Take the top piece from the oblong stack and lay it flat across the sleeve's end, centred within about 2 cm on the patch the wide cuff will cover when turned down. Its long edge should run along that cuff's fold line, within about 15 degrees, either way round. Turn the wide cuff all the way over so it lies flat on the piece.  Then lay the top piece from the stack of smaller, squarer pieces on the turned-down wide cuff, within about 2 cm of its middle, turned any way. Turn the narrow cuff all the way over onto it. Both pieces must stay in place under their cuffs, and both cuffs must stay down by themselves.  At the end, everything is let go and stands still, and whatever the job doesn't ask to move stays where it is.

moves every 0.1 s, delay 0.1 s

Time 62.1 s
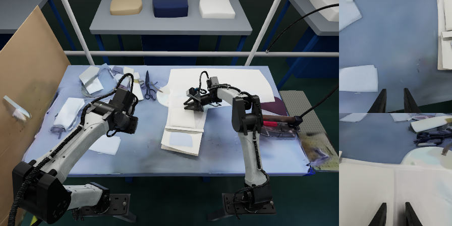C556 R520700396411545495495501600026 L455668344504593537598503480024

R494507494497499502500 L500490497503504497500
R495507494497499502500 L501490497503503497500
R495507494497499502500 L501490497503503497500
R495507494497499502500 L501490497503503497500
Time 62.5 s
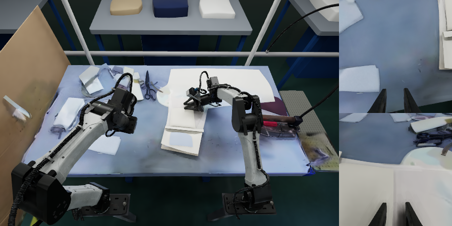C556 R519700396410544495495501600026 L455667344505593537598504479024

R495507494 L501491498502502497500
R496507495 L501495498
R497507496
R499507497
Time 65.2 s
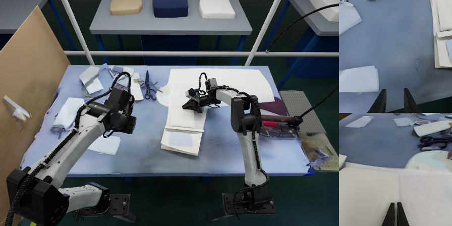C556 R517700394409540493494503600004 L455665343508592538597501477024

R503503503
R503503503
R503503503
R503504503
R503504503
R503504503
R503503503
R503503503
R503503503
R503503503
R503503503
R503504503
R503503503
R503504503
R501500503505501497496
R500496504508501497497
R500492504512501497496
R500486504516500496496
R500481504520500495496
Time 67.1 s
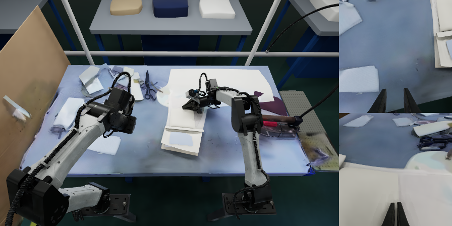C556 R517701393409540495494501600004 L455665343508592538597501477024

R500476506524500495497
R500471508528500495497
R500465512532500495496
R500460515536501495496
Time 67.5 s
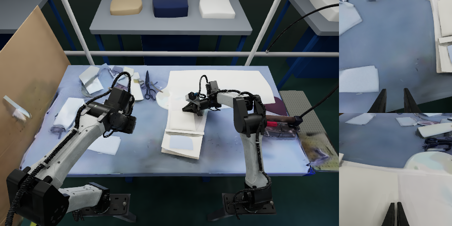C556 R517700389409542497494495600004 L455665343508592538597501477024

R500458516538501495496
R500457515538500495496
R500457515538500495496
R500458513537500495497
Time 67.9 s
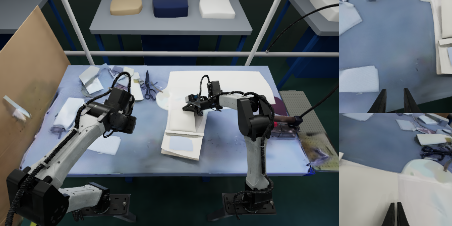C556 R517694387410544505494477597004 L455665343508592538597501477024

R500458511538500495497
R500459509537501495497
R500460508537501495497
R499462506536501495497
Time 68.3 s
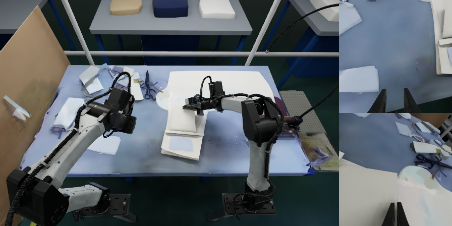C556 R517689385411543513494460592004 L455665343508592538597501477024

R499463505535501495497
R499464504535501495497
R499465503535501495497
R499466501535501495497
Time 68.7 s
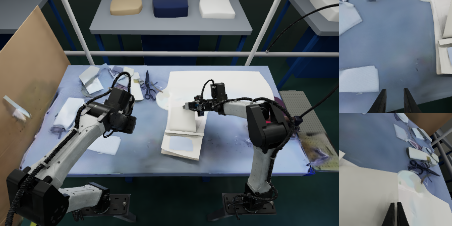C556 R517683382412541522493441581004 L455665343508592538597501477024

R499467500534501495497
R499468499534501495497
R499469498534501495497
R499470497534501495497
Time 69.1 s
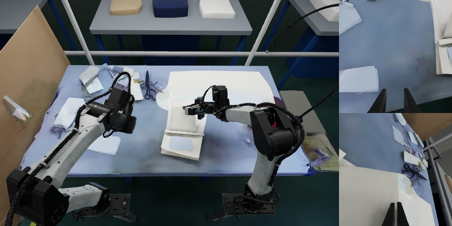C556 R516679378412538529492429570004 L455665343508592538597501477024

R499471496534501495497
R499472495533502495497
R499473495533502495497
R500474494533502495497
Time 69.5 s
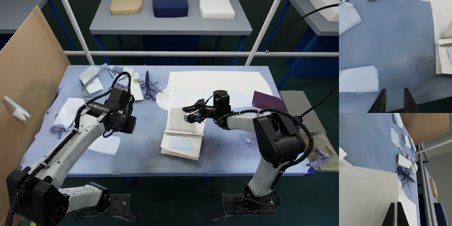C556 R515676373413532537490415552004 L455665343508592538597501477024

R501475493532502495497
R502476493532502495497
R502477492531502495497
R503478492531502496497
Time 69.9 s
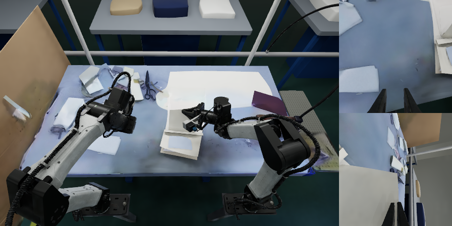C556 R514673367413526543489406533004 L455665343508592538597501477024

R503479491530502496497
R504480491530503496497
R504481491529503496496
R504482491528503496496
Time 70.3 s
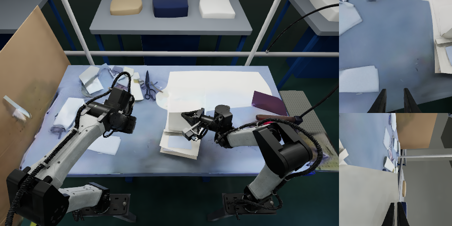C556 R513672361414517547487402512004 L455665343508592538597501477024

R505483491527504497496
R505484491527504497496
R506486491526504497497
R506490493523504497497
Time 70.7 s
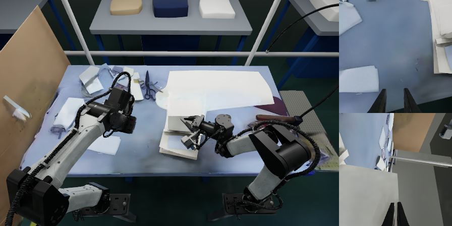C556 R512671356414510550485401493004 L455665343508592538597501477024

R506493495520503498497
R505494497516503498497
R505495499513503498497
R506496500510503498497
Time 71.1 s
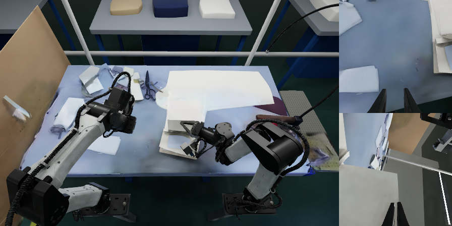C556 R512672350414502551483404476004 L455665343508592538597501477024

R506498502508503498496
R506498503506503498497
R506499503506503498497
R506501502505502498497
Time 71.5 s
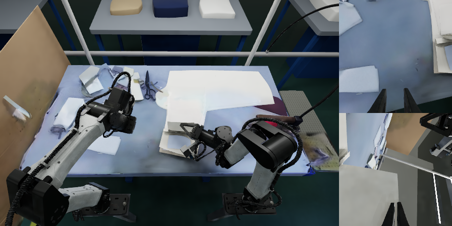C556 R512672349414500551483406470004 L455665343508592538597501477024

R506501504504503498497
R506500506502503499497
R506499507501503499497
R506499507
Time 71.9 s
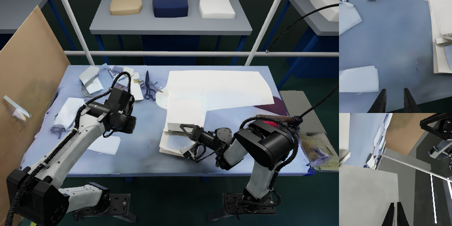C556 R511673348414499550482407467004 L455665343508592538597501477024

R506499507501503499497
R506498507
R506498507
R506499507
R506498507501503499496
R506498507
R506499507
R506498507
R506498507
R506497507501503499540
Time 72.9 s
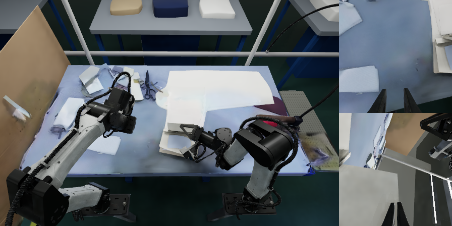C556 R511673348414499550482407467004 L455665343508592538597501477024

R506496506501503499540
R505491503502502500540
R501469502508499504520
R498460500508501509513
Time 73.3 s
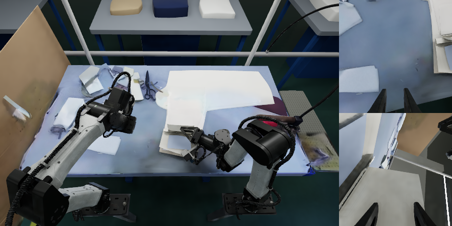C556 R514683348417512554473406479058 L455665343508592538597501477024

R496456498506504512500
R493452495503508516500
R493450495500512519500
R495449500497515520500
